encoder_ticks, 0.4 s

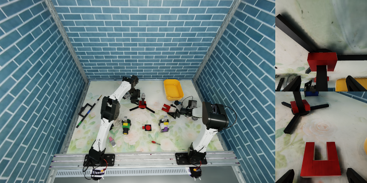R joints -12 110 43 11 -60 -53, 372 -238 22, 45 78 -43, 87 -50 1, 85. L joints -25 140 132 -74 21 -109, 431 39 78, -5 -38 -92, 99 -13 0, 75. Camera -127 61 877, 64 -2 -77, -2 -100 1
1910,3299,2534,2177,1370,1446,85,1769,3644,3551,1201,2290,808,75

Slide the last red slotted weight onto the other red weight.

1926,3317,2531,2220,1380,1475,84,1769,3644,3551,1201,2290,808,75
